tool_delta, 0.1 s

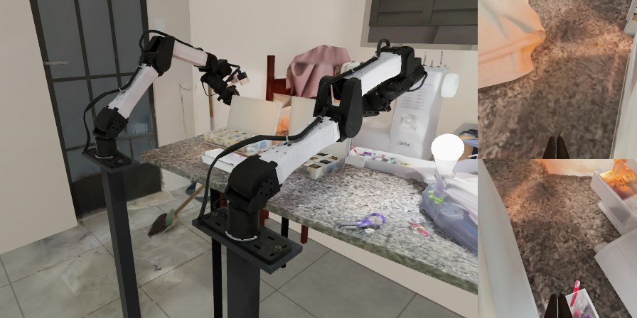R 360 235 1009, -31 62 72, 93 4 36, 0. L 11 282 1354, 73 63 -27, -34 -1 -94, 0. Camera 391, 0 35 94, 100 0 0

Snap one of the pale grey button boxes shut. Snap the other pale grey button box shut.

R502501501498498500500 L501503498500500499500
